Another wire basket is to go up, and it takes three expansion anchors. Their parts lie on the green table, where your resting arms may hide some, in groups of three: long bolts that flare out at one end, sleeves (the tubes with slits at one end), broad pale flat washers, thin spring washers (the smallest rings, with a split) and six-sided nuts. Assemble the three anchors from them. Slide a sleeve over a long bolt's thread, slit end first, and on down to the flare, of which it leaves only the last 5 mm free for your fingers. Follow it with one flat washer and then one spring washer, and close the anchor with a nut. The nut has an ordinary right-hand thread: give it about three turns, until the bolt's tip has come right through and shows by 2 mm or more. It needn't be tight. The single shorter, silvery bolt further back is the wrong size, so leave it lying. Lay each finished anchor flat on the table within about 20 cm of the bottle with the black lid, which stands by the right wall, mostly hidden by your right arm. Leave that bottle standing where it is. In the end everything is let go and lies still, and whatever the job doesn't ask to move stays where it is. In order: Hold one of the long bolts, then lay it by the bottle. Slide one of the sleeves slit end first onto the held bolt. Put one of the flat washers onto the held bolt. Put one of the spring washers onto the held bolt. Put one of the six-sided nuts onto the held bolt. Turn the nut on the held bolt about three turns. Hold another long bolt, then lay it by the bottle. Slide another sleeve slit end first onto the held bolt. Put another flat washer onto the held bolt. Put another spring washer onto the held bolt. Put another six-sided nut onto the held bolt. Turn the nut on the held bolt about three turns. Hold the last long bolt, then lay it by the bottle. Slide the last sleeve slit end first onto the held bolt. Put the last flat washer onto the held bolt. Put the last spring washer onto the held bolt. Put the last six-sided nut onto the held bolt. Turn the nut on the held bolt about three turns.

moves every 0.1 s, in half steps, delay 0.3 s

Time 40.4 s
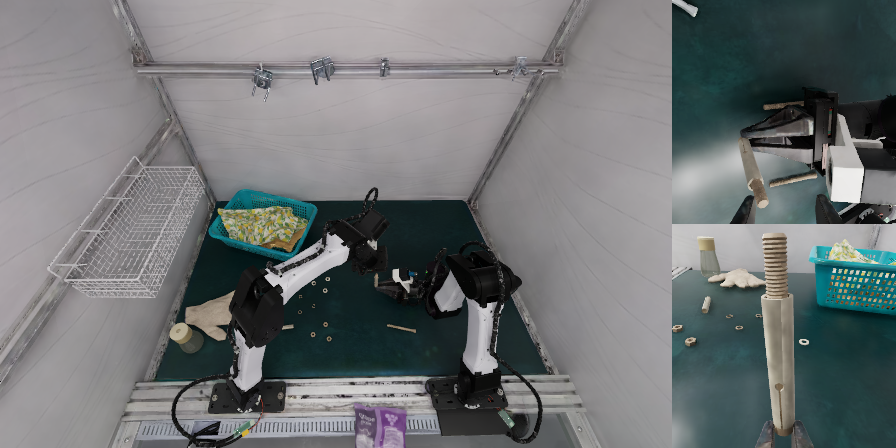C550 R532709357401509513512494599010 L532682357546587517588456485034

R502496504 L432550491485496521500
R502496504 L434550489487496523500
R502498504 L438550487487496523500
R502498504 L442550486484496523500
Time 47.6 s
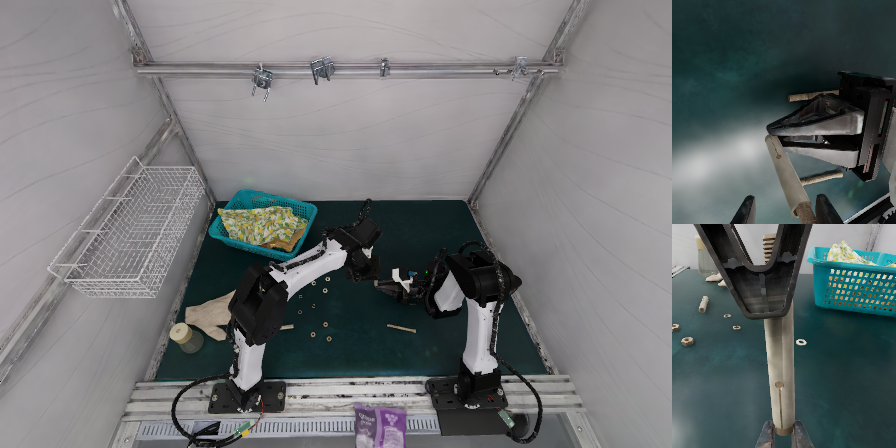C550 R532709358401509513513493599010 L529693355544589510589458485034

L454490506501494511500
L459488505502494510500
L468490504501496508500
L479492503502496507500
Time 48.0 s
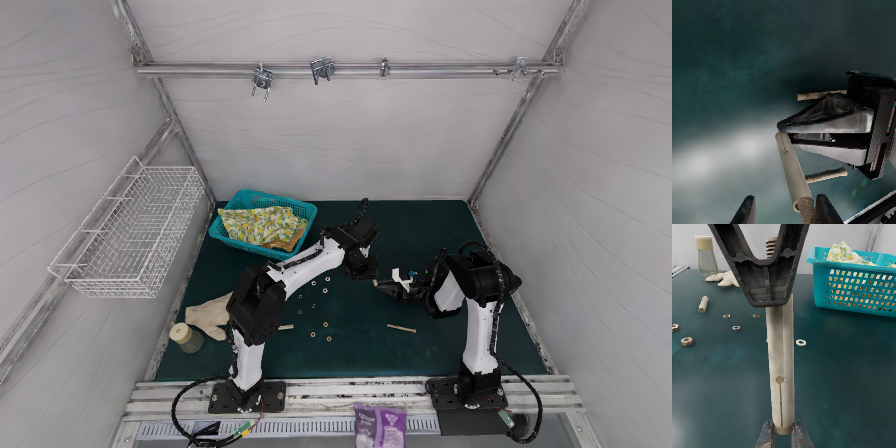C550 R532709358401509513513493599010 L526692356542590510590459487034

L490496502
L496498502
L496498502
L503494500
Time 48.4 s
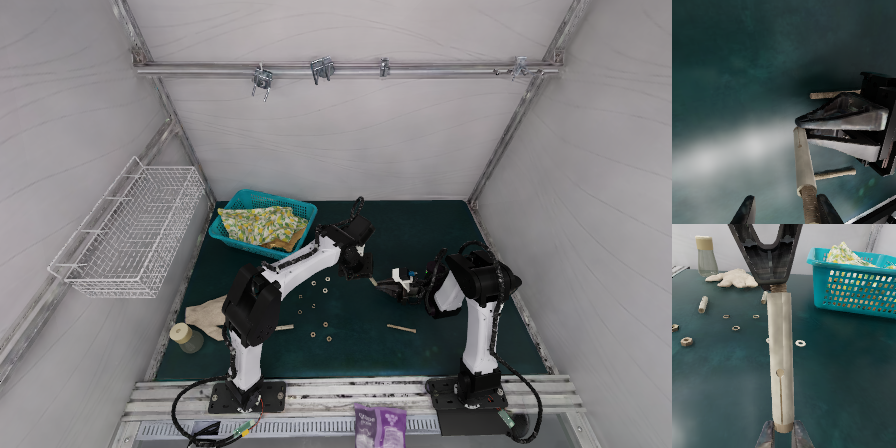C550 R532709358401509513513492599010 L522691356540591511591461488034

L510490500
L517486498
L523482498
L519470495
L515460492
L509452486499504494500
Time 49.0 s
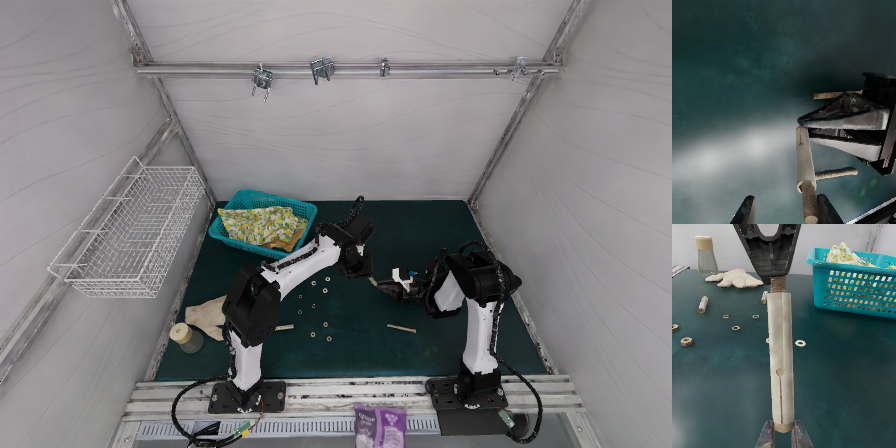C550 R532709358401509514513492599010 L521690356537592512593464489034

R498500496 L507442485499504492500
R495500493 L491448492498508493495
R495498493 L474460500497512497495
R494498495 L469478503496514502500
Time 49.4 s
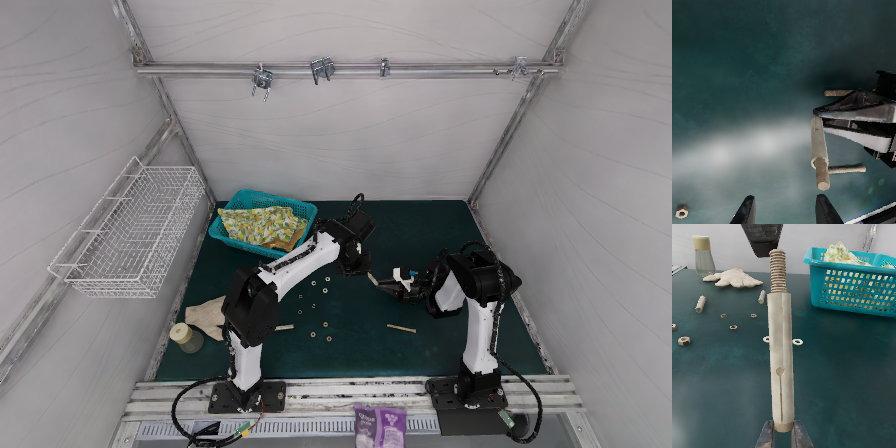C550 R533709359401509515514493599010 L517686355531594512595470492034

R495498496 L473514501493518505500
L484536500495520506500
L496546499495520503500
L497566497493520505500
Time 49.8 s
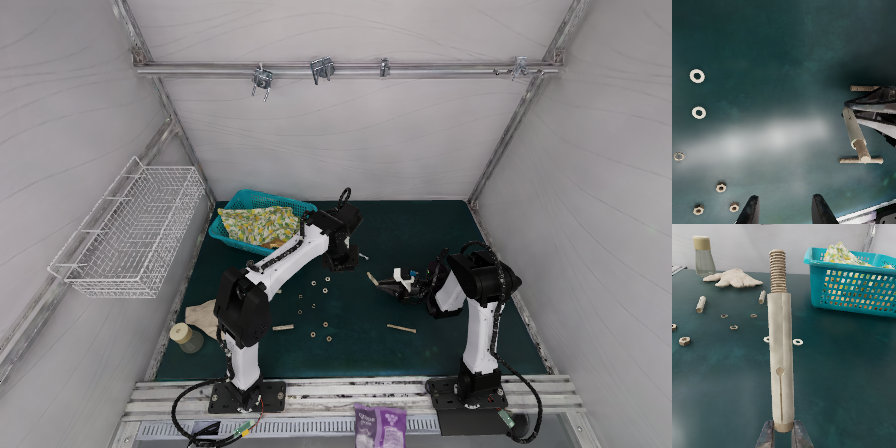C550 R533708358401509515514492599010 L504684357523597510597478492029

L499576502494518508500
L506578505495518506500
L507584511495516506500
L508592512495516506500
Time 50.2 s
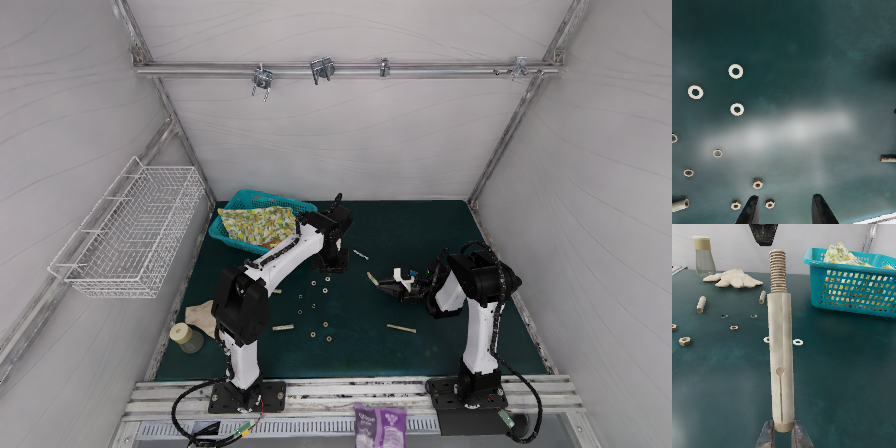C550 R533708358401509515514493599010 L496691356514599505598487487029

L507594514493514505500
L519574511494512501500
L524562512497512497500
L526558509497510497500
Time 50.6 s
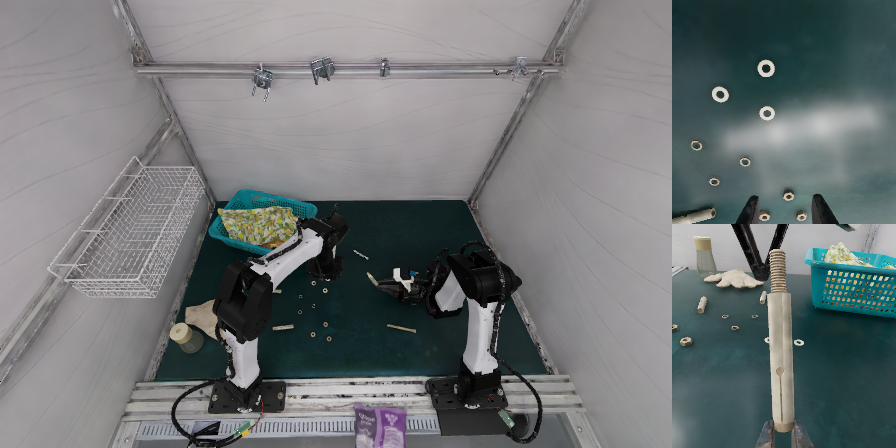C550 R533708358401509514514493599010 L491701357505600502598496483029

L523560506497510497500
L523560506494508498500
L526554506495508496500
L529550506495508493500
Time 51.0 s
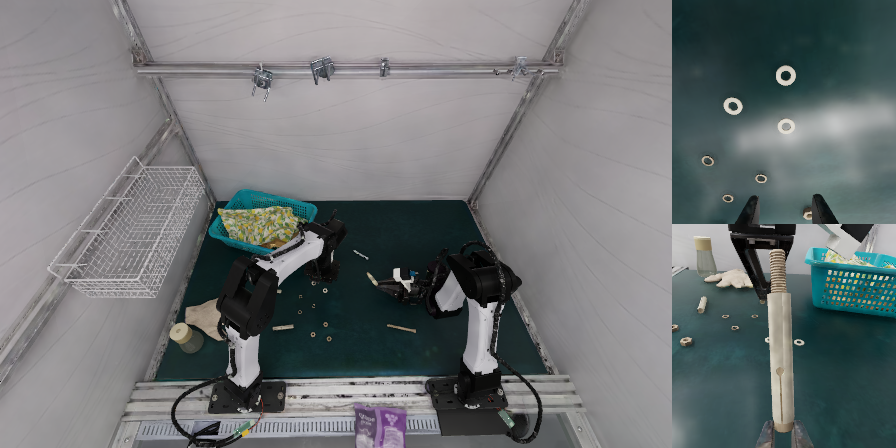C550 R533709358401509514514493599010 L489705358501600502598500480029

L529548503495508493500
L530548501494506495500
L528550500494506495500
L531546500495506493500
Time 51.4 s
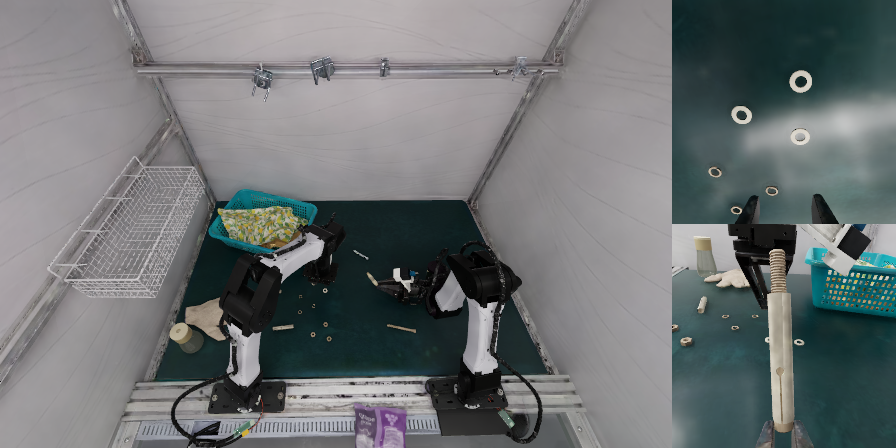C550 R533709358401509514514493599010 L487709359498600502598503479029

L533540498494506492500
L536536501495504491500
L537534499495504491500
L537534499495504491500
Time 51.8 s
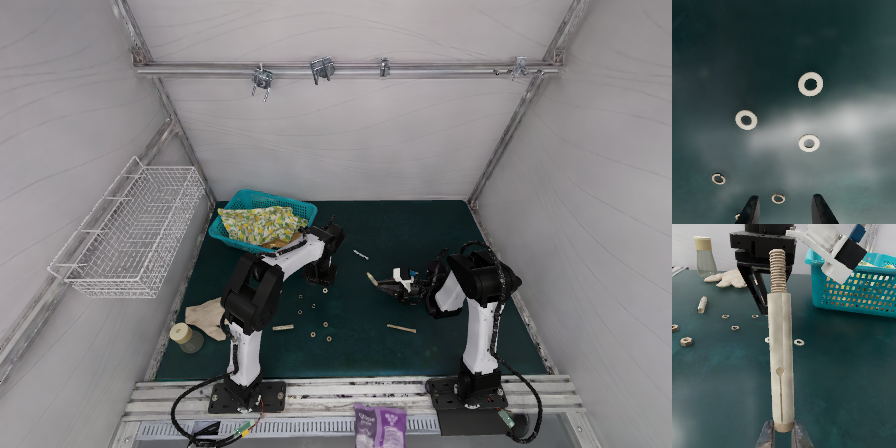C550 R533709358401509514514493599010 L486711359496600501597504478029

L537532499495504491500
L535528498495504491500
L528514497498502490500
L523502498499502492500
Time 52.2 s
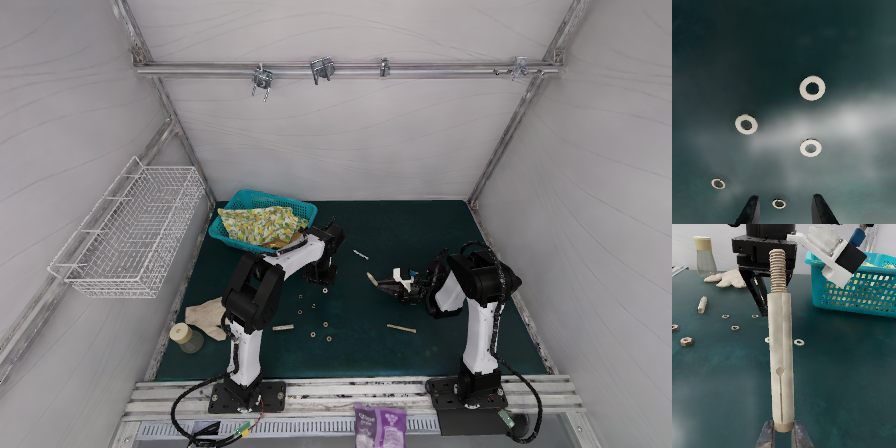C550 R533709358401509514514493599010 L486713359496600501597504478029

L515498497
L508498496
hold
hold
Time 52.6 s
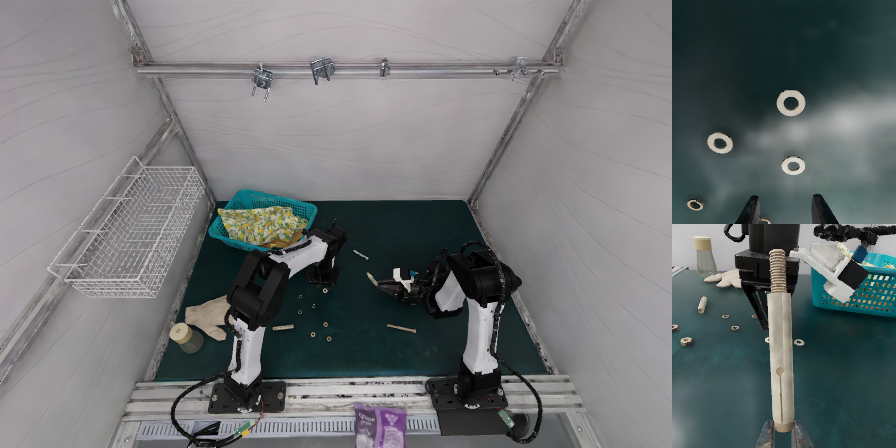C550 R533709358401509514514493599010 L490715359500600499597500477029

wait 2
L499508502
L499518502
L499524502
L497530500
L497532497
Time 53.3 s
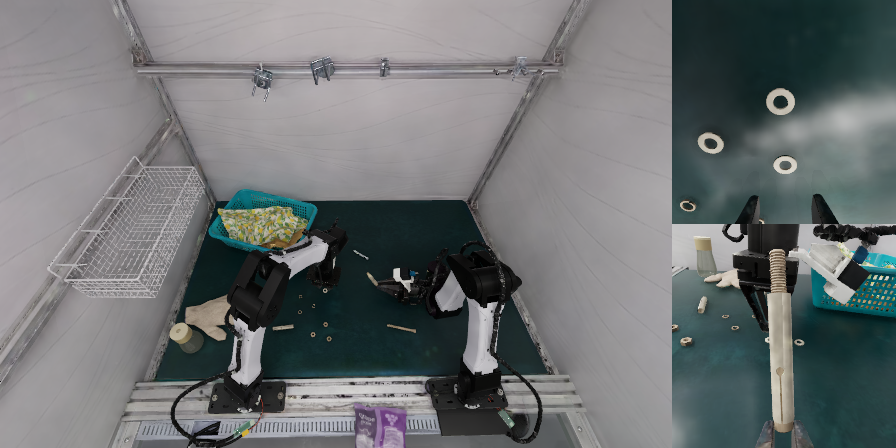C550 R533709358401509514514493599010 L490715359501600500597499476029

L497528497
L497526497
L497526497
L497524497
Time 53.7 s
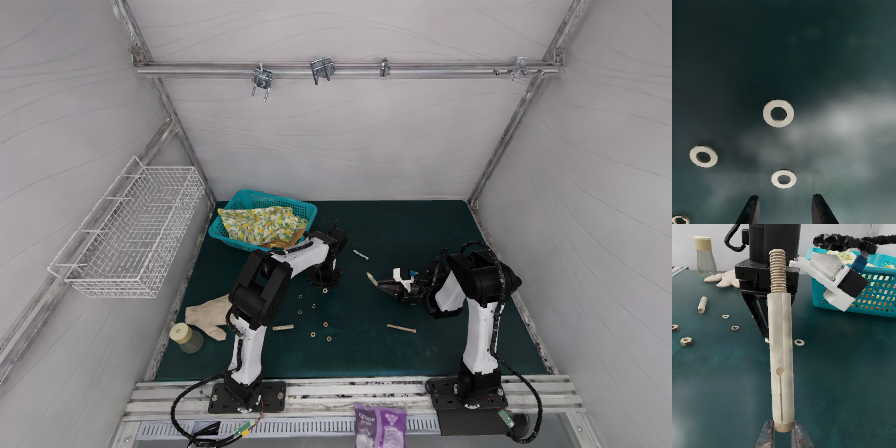C550 R533709358401509514514493599010 L490719359501600500597499476029

L495520496
L495516496
L495512496
L495512496
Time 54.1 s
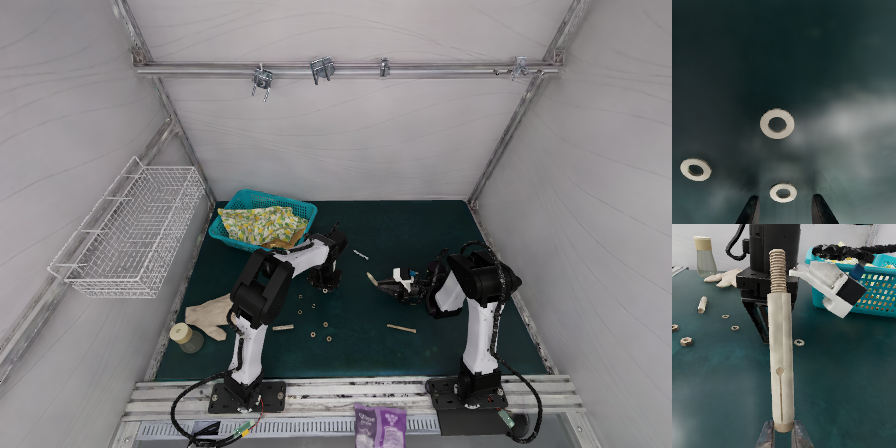C550 R533709358401509514514493599010 L491721360501600500597499476029

L494512495
L495510496
L497506497
L497504500
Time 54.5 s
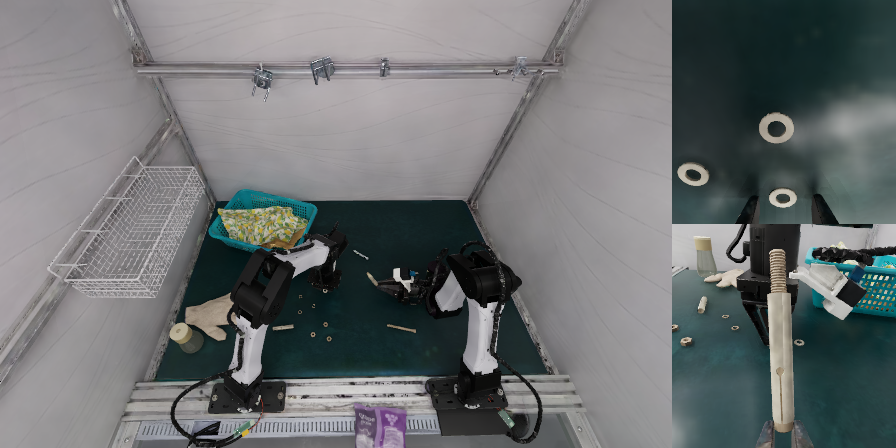C550 R533709358401509514514493599010 L490722359501600500597499476029

L497504500
L497504500
L498504499
hold
L498504499499500502471
L498502499499500502471
L498502499499500502487
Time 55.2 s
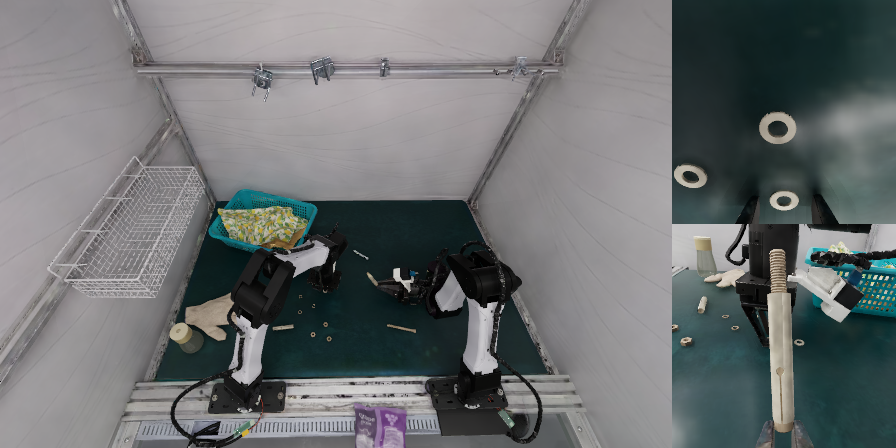C550 R533709358401509514514493599010 L490722359501600499597499476029

L498502499499500502487
L498502499499500502487
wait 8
L510460498501502496490
L522416495502504488490
L544376494504508477490
L565342500510510466490
L554364501511508468490
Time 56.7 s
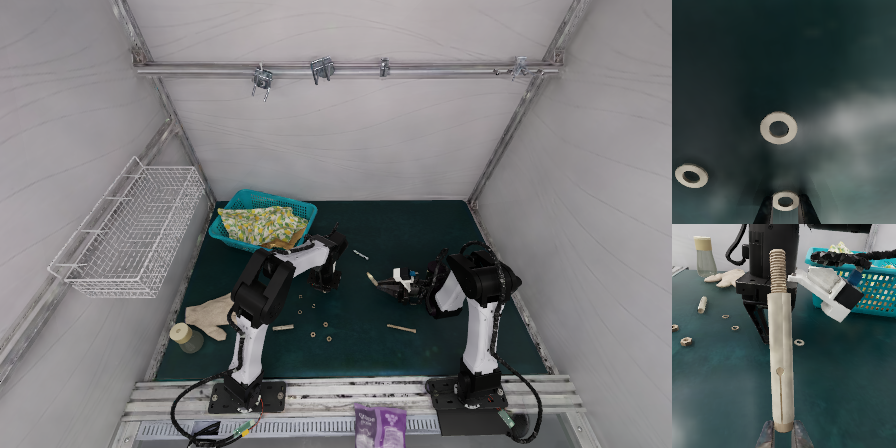C550 R533709358401509514514493599010 L491720358501600497597499476014

L555358493512508466490
L556356489509510464490
L575346487510512459490
L565370491511510465490
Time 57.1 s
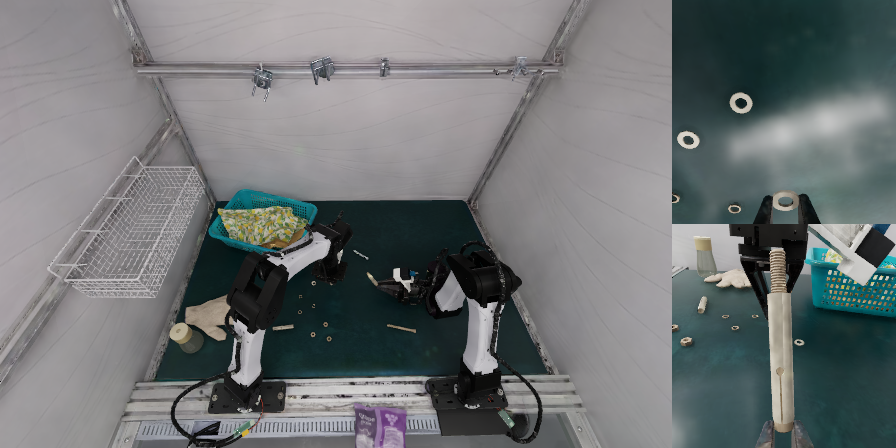C550 R533709358401509514514493599010 L498705359512599500596488473014

L570368485512512461490
L567400482510510466490
L568416486510508466490
L566430490511506471490
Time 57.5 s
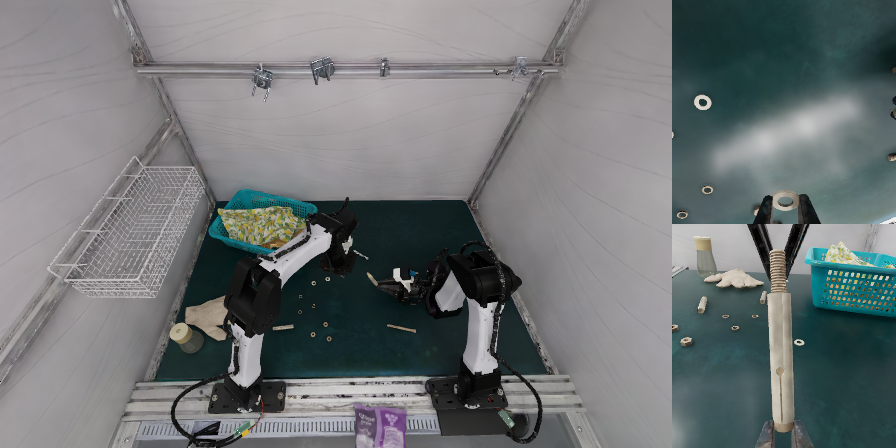C550 R533709358401509514514493599010 L507693359524597502592478469014

L559438497510504472490
L553438505512502473490
L548440508513500475490
L536446509512500479490
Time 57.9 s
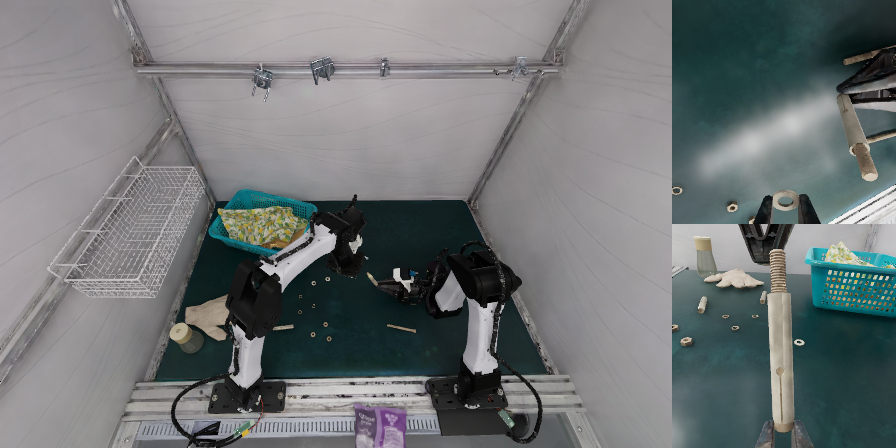C550 R533709358401509514514493599010 L515689355531595500589471465014

L532454508511500481490
L530460507510500482490
L530466507508500484490
L530472504509502486490
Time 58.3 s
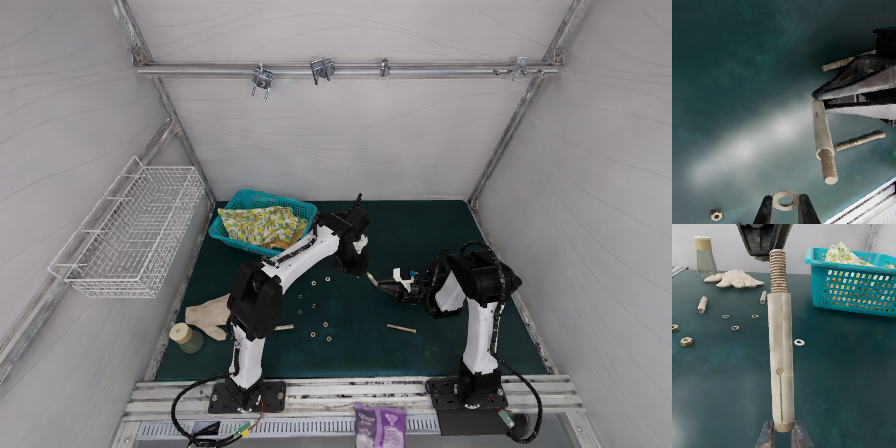C550 R533709358401509514514493599010 L518688356534594501588468465014

L526474503509502486490
L523474504506502487490
L517476504505500488490
L515474504505500488490
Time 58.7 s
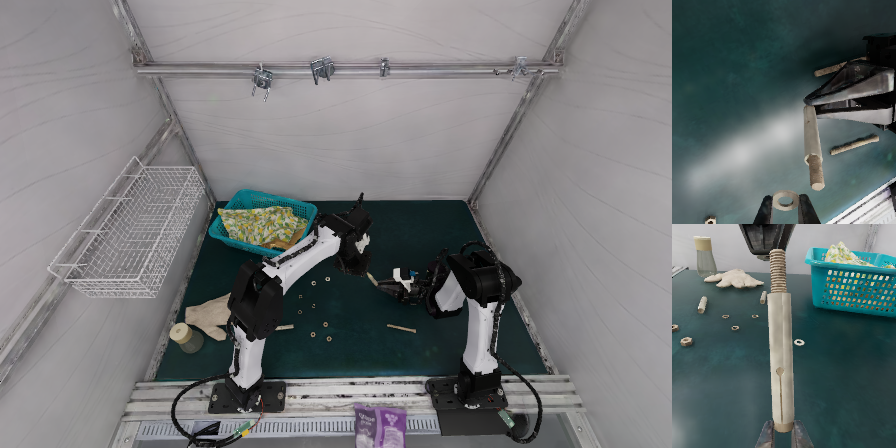C550 R533709358401509514514493599010 L520688356536593503587467464014

L515474504505500488490
L515474504505500488490
L513476503505500491490
L512476502505502491490
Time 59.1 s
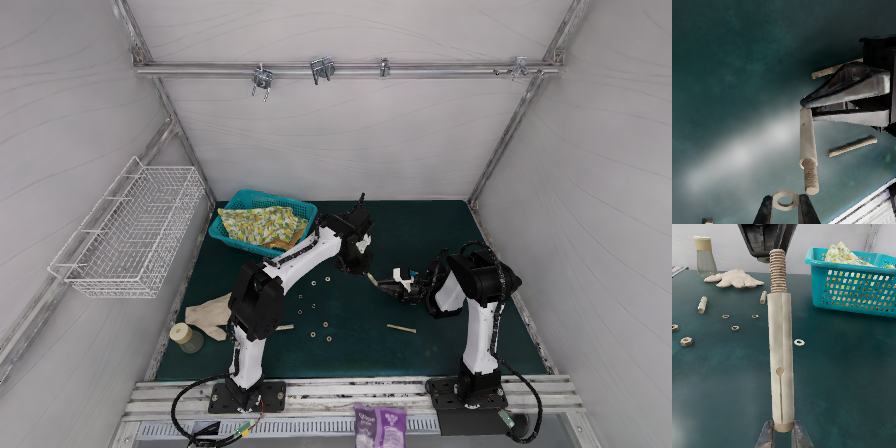C550 R533709358401509514514493599010 L520688356537593503587467464014

L512476502505502491490
L512478502505502491490
L510478503505502491490
L509478502505502491490
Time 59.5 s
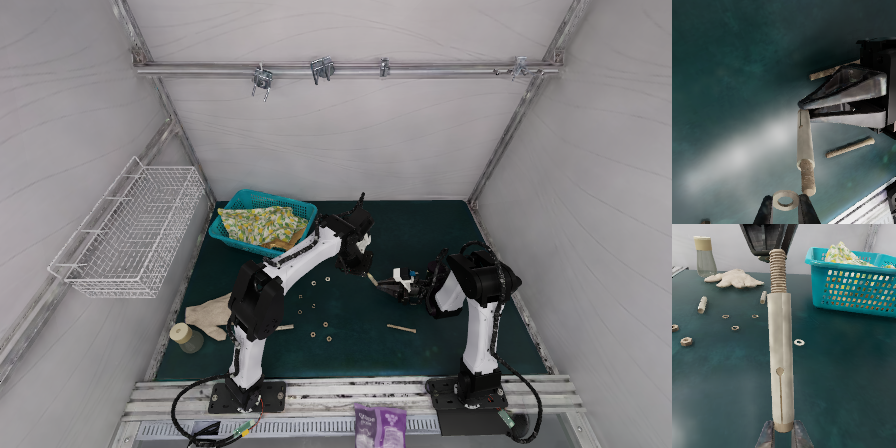C550 R533709358401509514514493599010 L521688356537593503587466465014

L502484501
L494492498
L491500498
L491506498501498506490
L491506498499498507490
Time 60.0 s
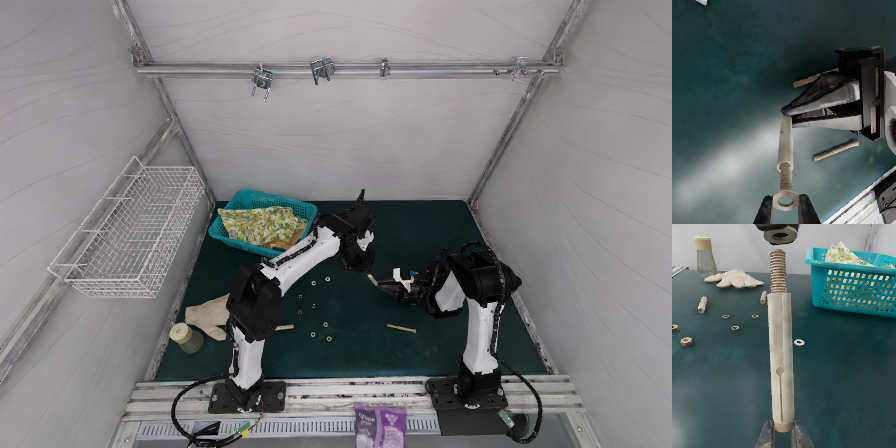C550 R533709358401509514514493599010 L523685357543590505585461463014

L491506498499498507490
L491506498
L494504501
L496502502
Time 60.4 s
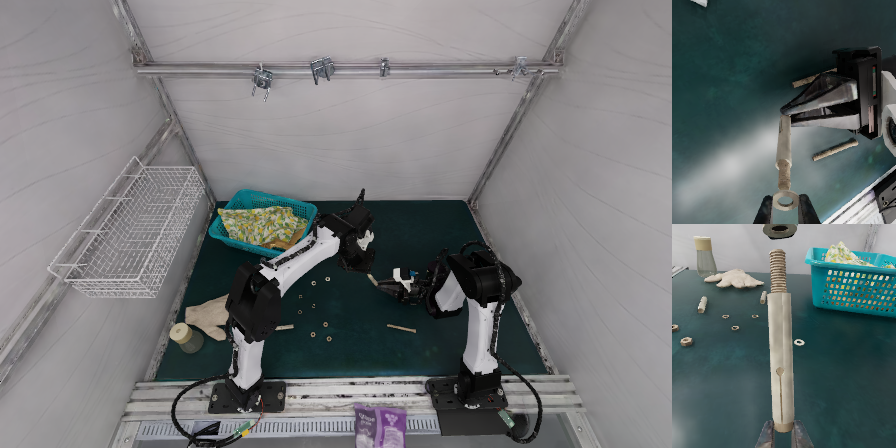C550 R533709358401509514514493599010 L523685356542591505585462463014

hold
hold
hold
hold
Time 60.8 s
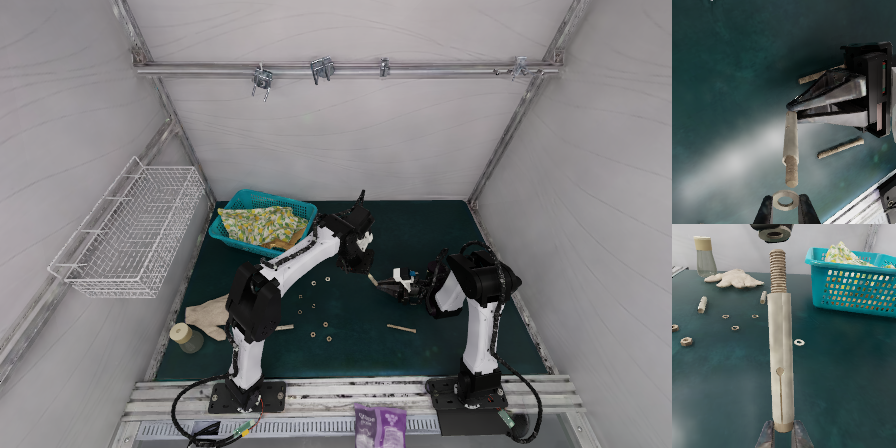C550 R533709358401509514514493599010 L522685356540591505586464463014

hold
hold
hold
hold
L507504501
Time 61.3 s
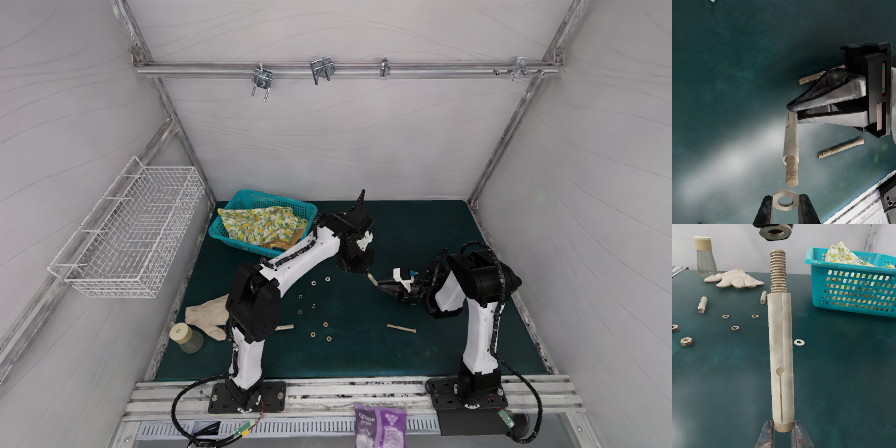C550 R533709358401509514514493599010 L522685356540591505586464463014

L513506497
L513510500
L511516499
L507518504
L506518505
L506516505
L505518504
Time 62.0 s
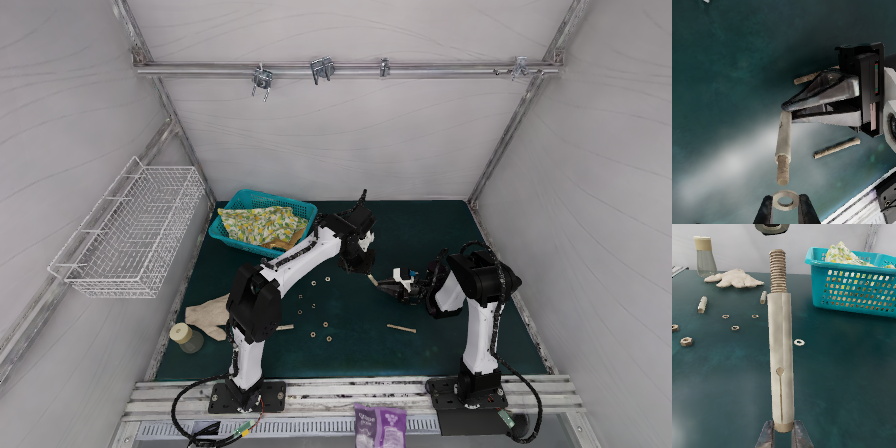C550 R533709358401509514514493599010 L523684356541591505586464463014

L505518504
L505518504
L503516503
L501512498
L498504499
hold
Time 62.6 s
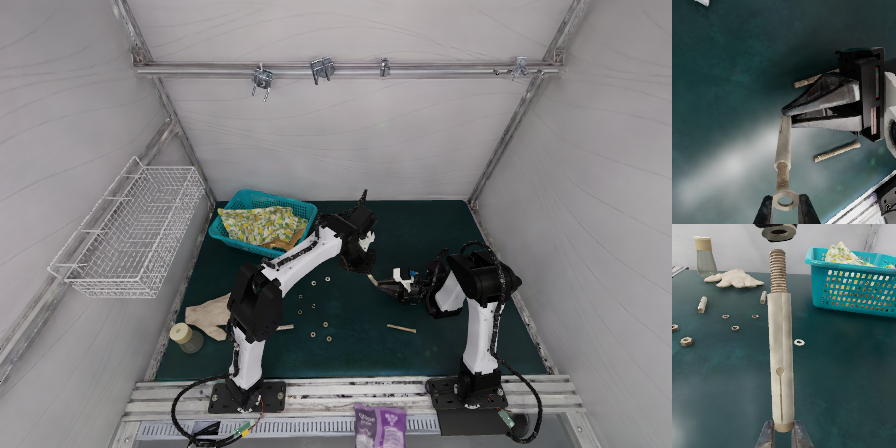C550 R533709358401509514514493599010 L524686357541591505586464463014

L497502497
hold
hold
hold
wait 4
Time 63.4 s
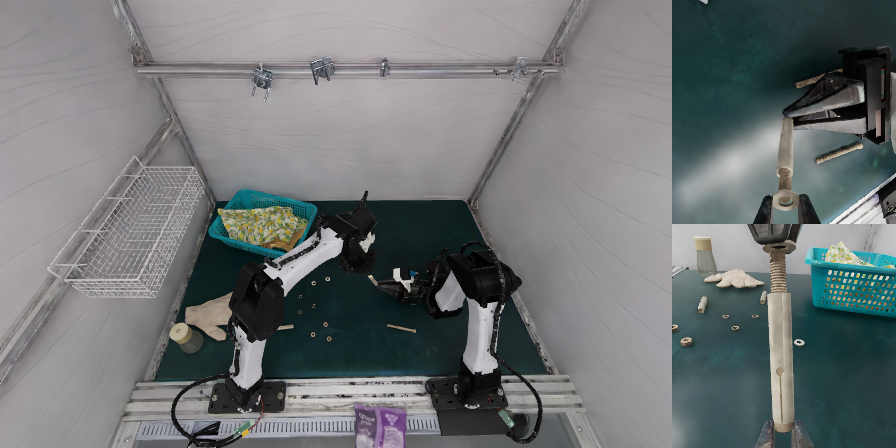C550 R533709358401509514514493599010 L524687356540591505586464463014

hold
L501500498
hold
L504504498
L506506499
L507508501
L507510501
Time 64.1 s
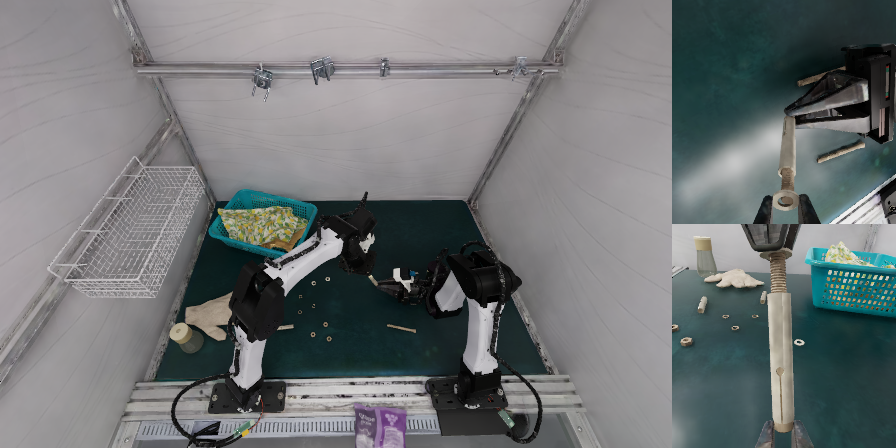C550 R533709358401509514514493599010 L524687356540591505586464464014

L506506499
L506506499
L503504500
L503504500
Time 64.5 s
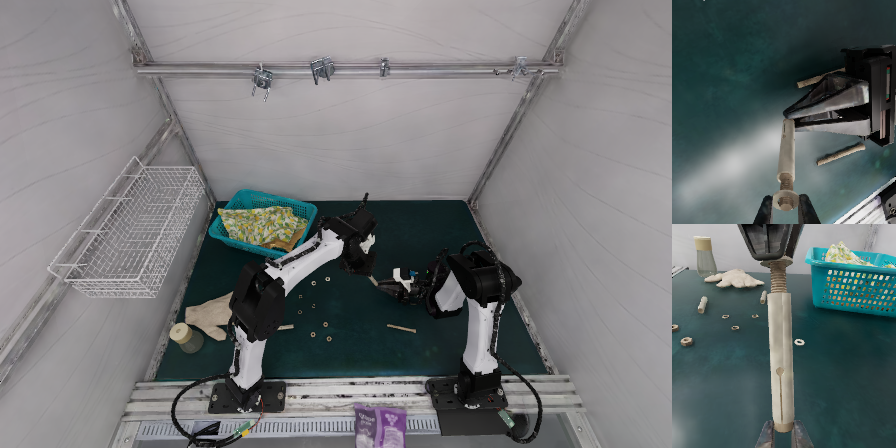C550 R533709358401509514514493599010 L524688356541591505586464463014

L503504500
L503504500
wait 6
L500502500498500499514
L500502500498500499511
L500500500498500499508
hold
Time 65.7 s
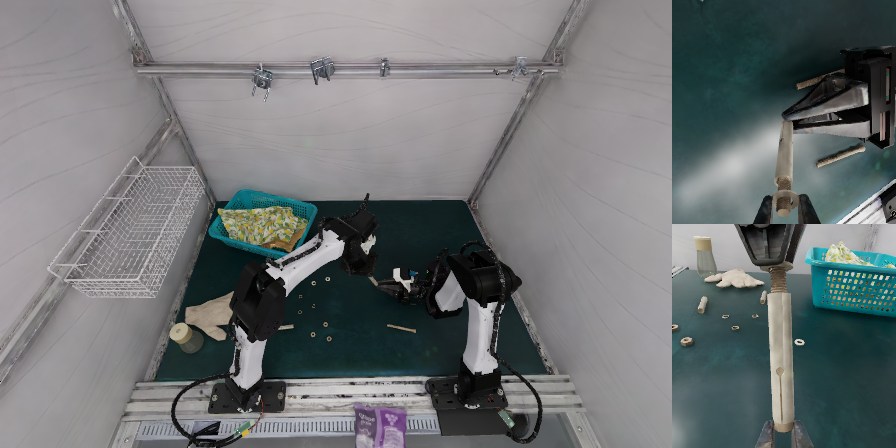C550 R533709358401509514513493599010 L525689356540591505586464463015

hold
hold
L493486499
L486472499
